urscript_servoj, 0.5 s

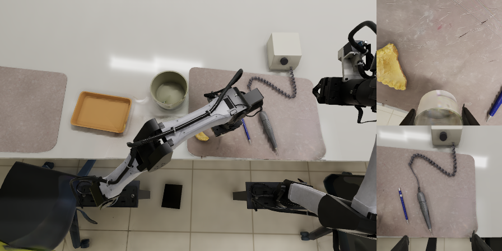R joints -13 78 100 -85 -6 -11, 276 -355 316, 47 0 -88, -1 -100 0, 61. L joints -60 141 131 -81 -1 -85, 241 -99 71, 2 1 -100, 43 -90 0, 45. Camera -2 16 871, 30 1 -95, 1 -100 -1
servoj([-0.2316, 1.3606, 1.7428, -1.4825, -0.0962, -0.1834]) # right
rq_move(84) # right
servoj([-1.0399, 2.4534, 2.2869, -1.4158, -0.0149, -1.4812]) # left
rq_move(130) # left

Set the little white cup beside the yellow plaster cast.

rq_move(83) # right
servoj([-1.0631, 2.4922, 2.2789, -1.3742, -0.0465, -1.6467]) # left
rq_move(139) # left
